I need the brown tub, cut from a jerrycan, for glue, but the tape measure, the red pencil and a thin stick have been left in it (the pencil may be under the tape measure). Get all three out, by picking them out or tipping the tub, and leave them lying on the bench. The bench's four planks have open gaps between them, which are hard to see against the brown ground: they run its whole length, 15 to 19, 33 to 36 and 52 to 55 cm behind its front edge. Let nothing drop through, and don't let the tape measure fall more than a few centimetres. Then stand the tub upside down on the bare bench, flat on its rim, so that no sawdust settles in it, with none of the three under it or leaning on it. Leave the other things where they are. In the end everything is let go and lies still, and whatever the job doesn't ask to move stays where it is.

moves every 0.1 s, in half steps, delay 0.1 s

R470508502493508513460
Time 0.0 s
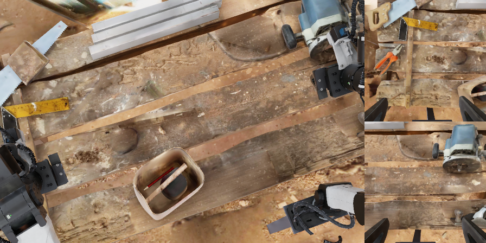C573 R588751355484586548594498533094 L418752296483587546594500535094

R441518505486516523460
R447516505486516521465
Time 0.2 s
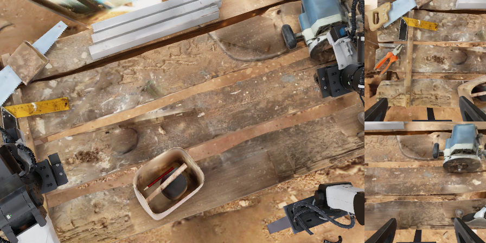C573 R585751354483587547595502532055 L418752296483587546594500535094

R439520504481522526484
R431520504479528532493
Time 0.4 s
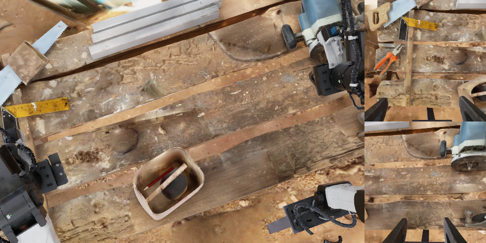C573 R581753355481588544596507528040 L418752296483587546594500535094

R439516503483522526500
R430516500480524528500
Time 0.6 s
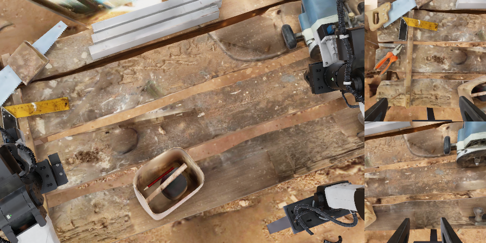C573 R576755355478589540596514523040 L418752296483587546594500535094

R424518497478526529500
R426518497478522527500
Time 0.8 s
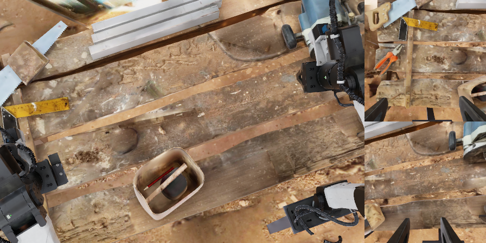C573 R571756354476590537597519517040 L418752296483587546594500535094

R423520492476522527500
R419522487475522524500
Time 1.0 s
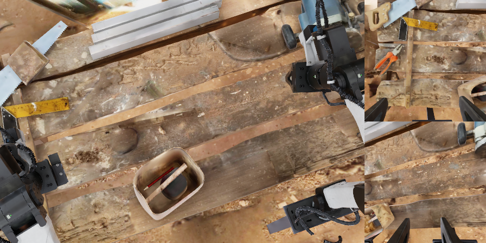C573 R566758354473590534596525512040 L418752296483587546594500535094

R418522482475520522500
R415526477472522521500
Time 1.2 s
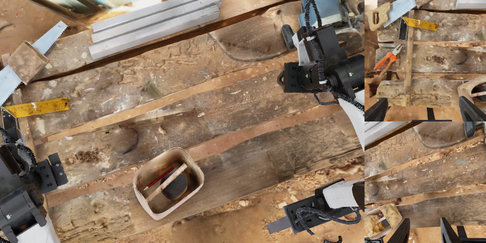C573 R559760352470591530595529507040 L418752296483587546594500535094

R417528476470524521500
R420526473470524519500
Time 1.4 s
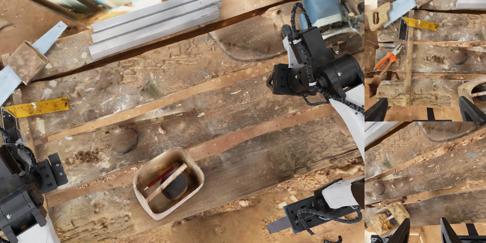C573 R554762350468591526594533501040 L418752296483587546594500535094

R420528466469524517500
R419528462467524514500
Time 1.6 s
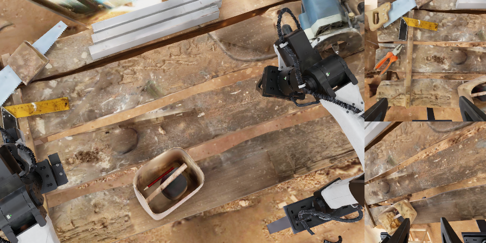C573 R548764348466592521593536495040 L418752296483587546594500535094

R422528459466524512500
R423530455466524510500
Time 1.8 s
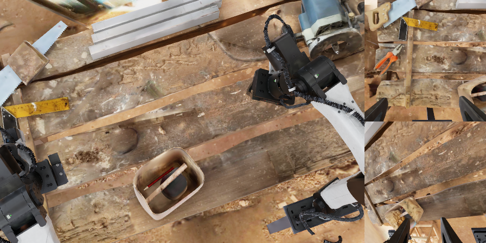C573 R542766344465592516592537489040 L418752296483587546594500535094

R426530451464526509500
R427528448467526508500
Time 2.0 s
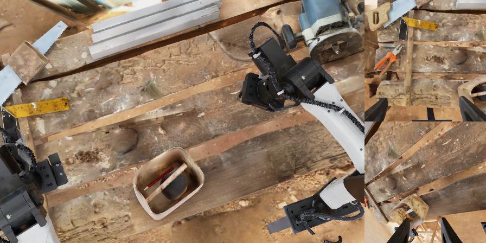C573 R536768341465593511591537482040 L418752296483587546594500535094

R430530442465526505500
R432532436465526501500
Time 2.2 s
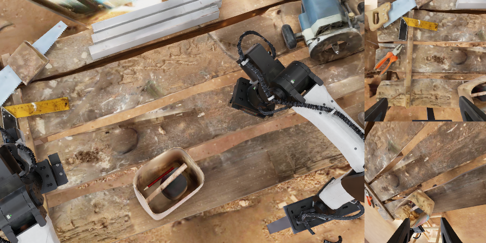C573 R531770337464593507590536475040 L418752296483587546594500535094

R436534436465526499500
R439534432466526497500
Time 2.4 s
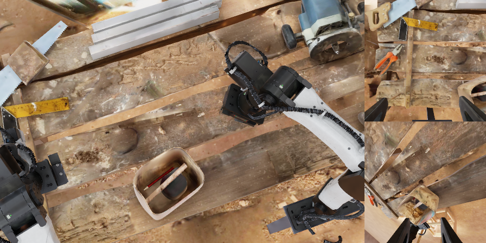C573 R526772332465594501589534469040 L418752296483587546594500535094

R442534429466526495500
R447534428467524493500
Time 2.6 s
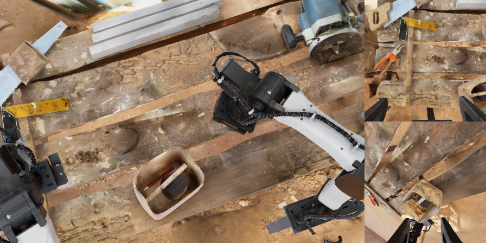C573 R521774327465594497587531462040 L418752296483587546594500535094

R450536423467522491500
R455538422468522489500
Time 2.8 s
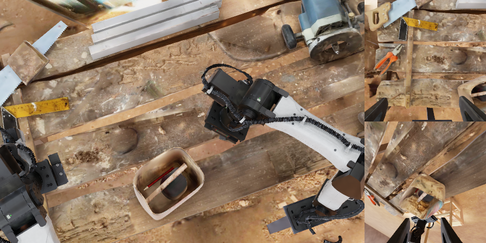C573 R517777321467594493586527457040 L418752296483587546594500535094

R459536421470520488500
R464538418471520486500
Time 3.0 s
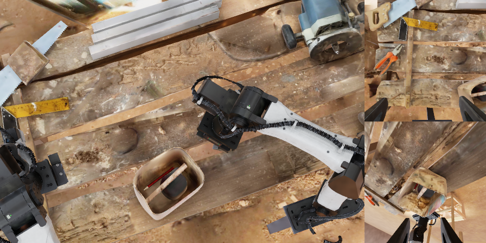C573 R513779315469594489585523453040 L418752296483587546594500535094

R468538417471520484500
R474536419474520483500
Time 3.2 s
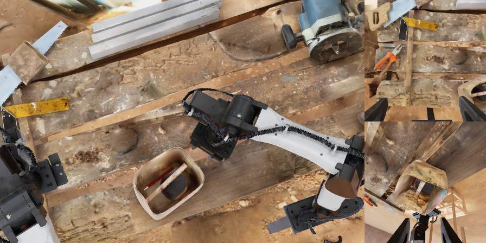C573 R510781309471594485584518449040 L418752296483587546594500535094

R483528440479516486500
R489526447481514487500
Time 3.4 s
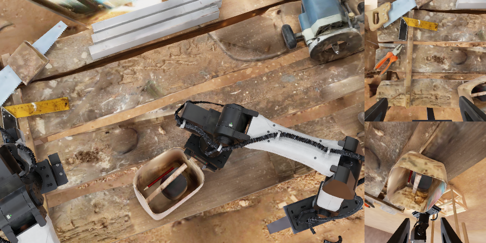C573 R508783304473595482583514446040 L418752296483587546594500535094

R493524455483514487500
R494526453483512485500
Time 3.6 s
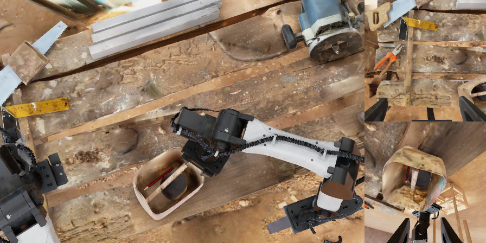C573 R507784302473594481582512444040 L418752296483587546594500535094

R496526453485510486500
R498522460485508486500
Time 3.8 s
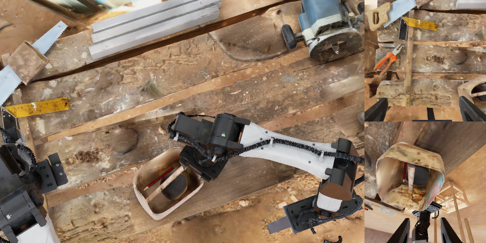C573 R506785299475595479581509442040 L418752296483587546594500535094

R500518467487508488500
R502518469487506488500
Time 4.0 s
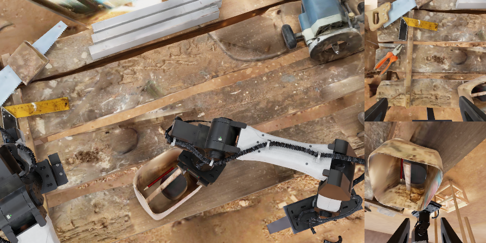C573 R506786297476595478581507441040 L418752296483587546594500535094

R500516469488506491500
R500516467489504489500
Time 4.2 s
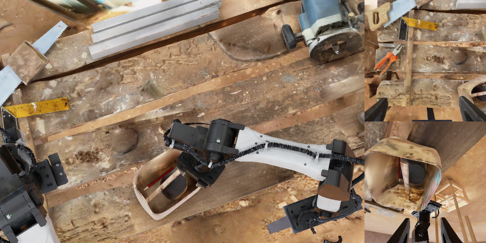C573 R505786296476595478580506440040 L418752296483587546594500535094

R500516469489504489500
R502516476490504489500
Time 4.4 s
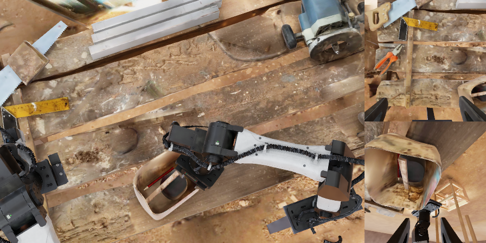C573 R505787294477595477580505440040 L418752296483587546594500535094

R505512483490504491500
R506508485491504494500
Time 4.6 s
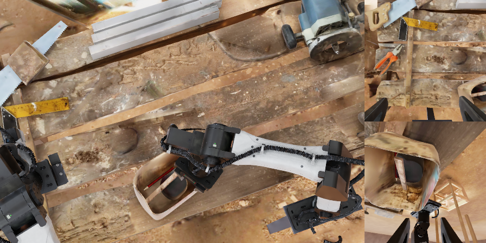C573 R505788294478595477579504439040 L418752296483587546594500535094

R506506485491502494500
R506508485491502494500
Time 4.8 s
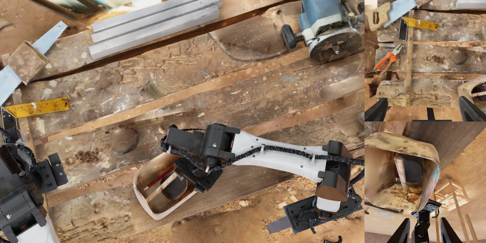C573 R504787294477595477579504439040 L418752296483587546594500535094

R506508485491502494500
R507508487493502494500
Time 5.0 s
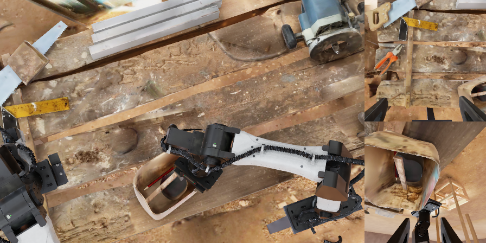C573 R504787293477594476579503439040 L418752296483587546594500535094

R507508489496500493500
R508508494498500493500
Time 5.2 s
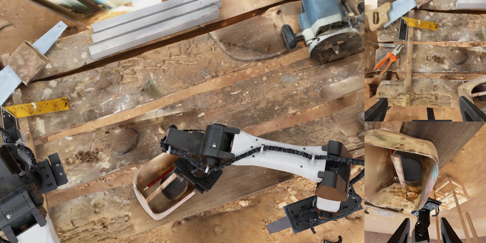C573 R504788293478594475579502438040 L418752296483587546594500535094

R507504496
R507500498
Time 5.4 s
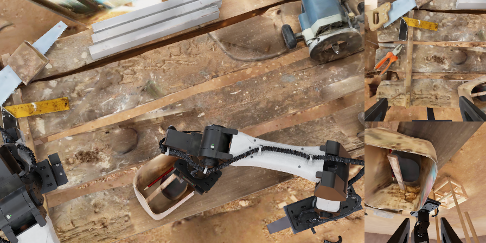C573 R504789292479594474579501438040 L418752296483587546594500535094

R506498500
R504498501
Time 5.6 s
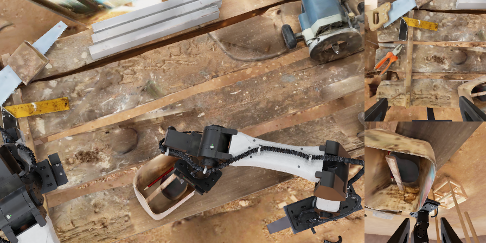C573 R505789292480594474579500438040 L418752296483587546594500535094

hold
hold
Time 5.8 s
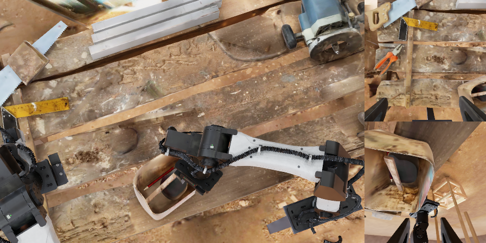C573 R505789292481594474579499438040 L418752296483587546594500535094

hold
R498496501
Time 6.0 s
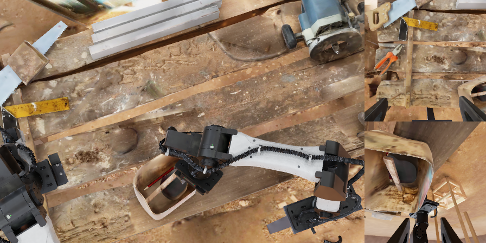C573 R506789292481595474579499438040 L418752296483587546594500535094

R498496501
R498496501
R498496501
R498496501
R498496501
R492506500491500512500
R485514496480502522500
R481520495471502532500
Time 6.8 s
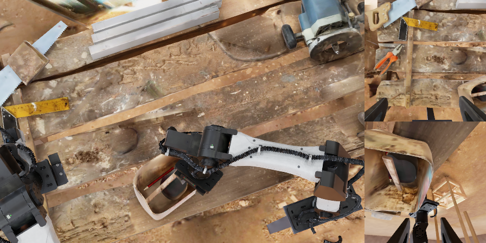C573 R505791291480593470579497439040 L418752296483587546594500535094

R476510496466504541500
R476492498468502551500
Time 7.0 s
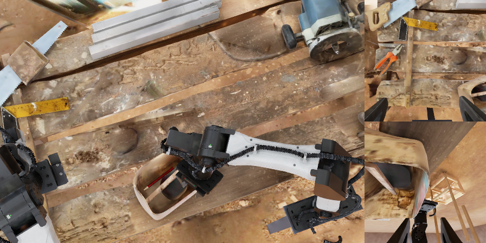C573 R506796290478590463577493437040 L418752296483587546594500535094

R476484496471500556500
R490494497475502549500
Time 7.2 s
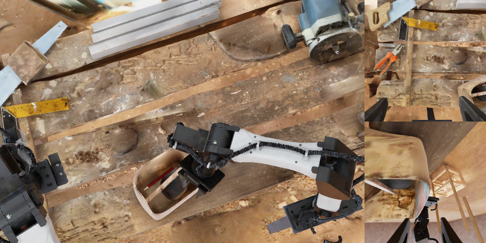C573 R506798290469584456576494435040 L418752296483587546594500535094

R496502499479502542500
R496498501487500534500
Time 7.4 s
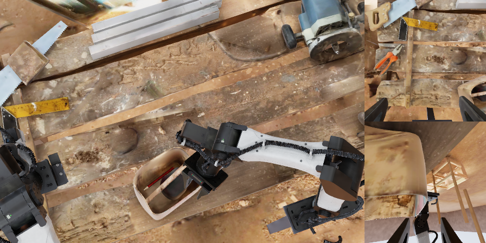C573 R508800290464580451575494434040 L418752296483587546594500535094

R491498502492500529500
R487496501497500526500
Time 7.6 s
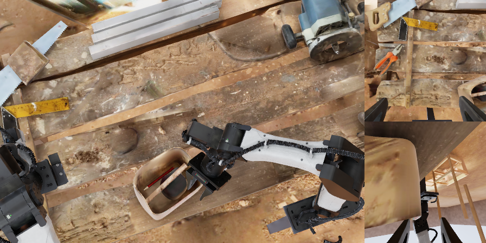C573 R508803290462577449575493434040 L418752296483587546594500535094

R492500500499500520500
R493496502499500518500
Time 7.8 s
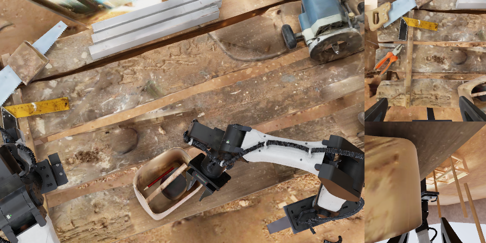C573 R508804289460576448575494434040 L418752296483587546594500535094

R491494502500500516500
R492496500498500514500
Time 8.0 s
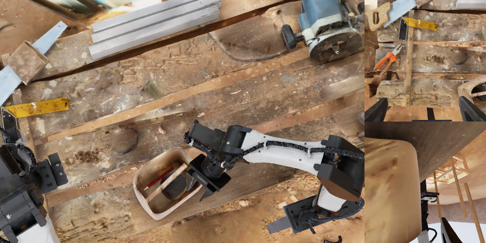C573 R508805289460576448575495434040 L418752296483587546594500535094

R492500498498500514500
R493504496499500512500
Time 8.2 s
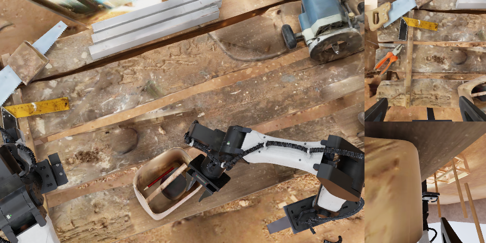C573 R508805289459575449575496434040 L418752296483587546594500535094

R495508497497500510500
R494504498497500510500
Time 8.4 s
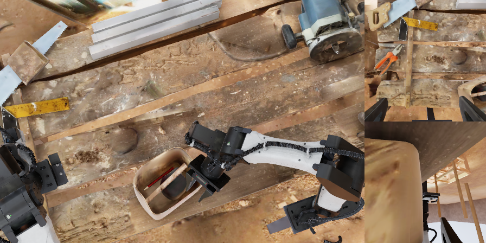C573 R508806289458575449575497434040 L418752296483587546594500535094

R494502498498502508500
R497500497496500507500
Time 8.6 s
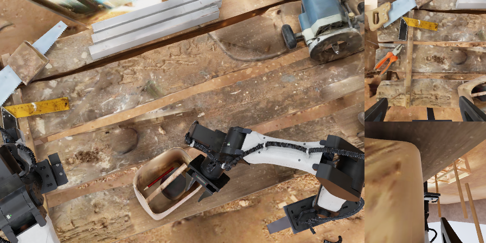C573 R507806289457575449575498434040 L418752296483587546594500535094

R499500498496502507500
R498500499497502505500
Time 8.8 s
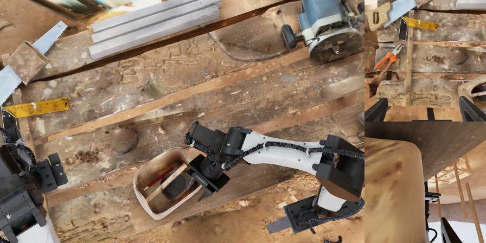C573 R507806289457575449575498434040 L418752296483587546594500535094

R499500498497500505460
R498496499498500506460
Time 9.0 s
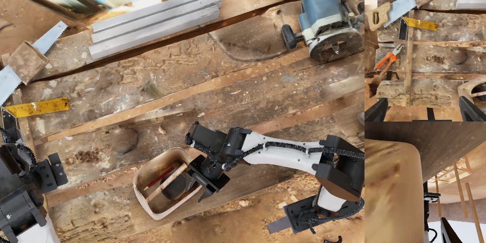C573 R507807289457574449575498434016 L418752296483587546594500535094

R499496498498500506484
R505500495498500501495
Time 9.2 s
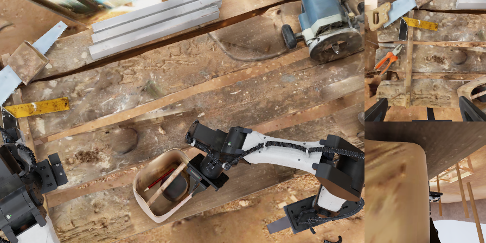C573 R506807290455574449575500433006 L418752296483587546594500535094

R505500495498500499495
R503498495496500499495
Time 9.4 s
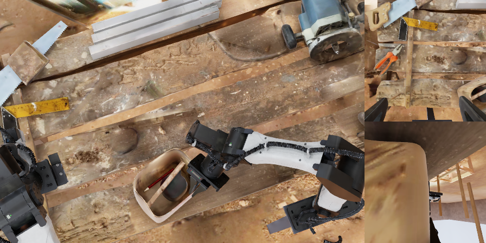C573 R506807290454573450575501433006 L418752296483587546594500535094

R528478503507488496495
R552456514519476493495
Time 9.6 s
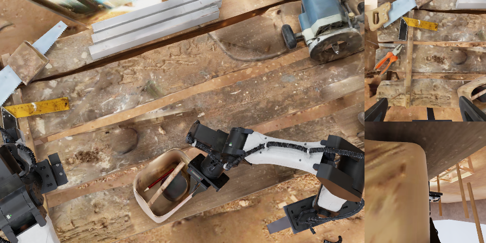C573 R507807290455574450575501434006 L418752296483587546594500535094

R580440519526464488495
R599426524531458483495
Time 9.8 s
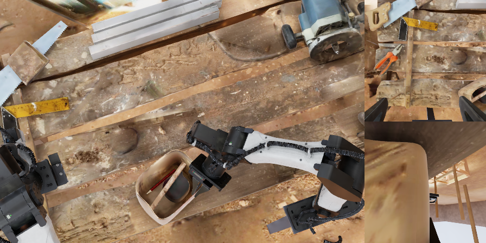C573 R511805291461577449579501439004 L418752296483587546594500535094

R605422526535452484500
R601420531540448490500
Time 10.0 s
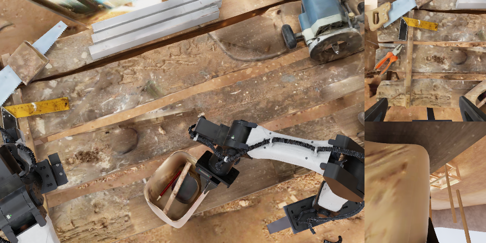C573 R518802291471582450584497447003 L418752296483587546594500535094

R587420540542446499500
R575418547544444505498
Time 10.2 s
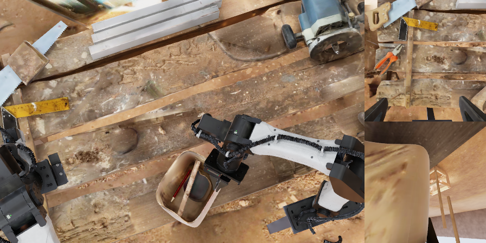C573 R526799293481586453590496456003 L418752296483587546594500535094

R561424549543442511498
R553430551542440513498
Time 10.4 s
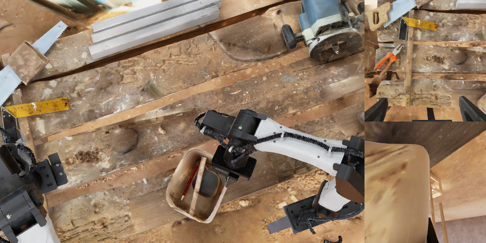C573 R530795296486589457594498466003 L418752296483587546594500535094

R542436551542440515498
R538438553541440517498
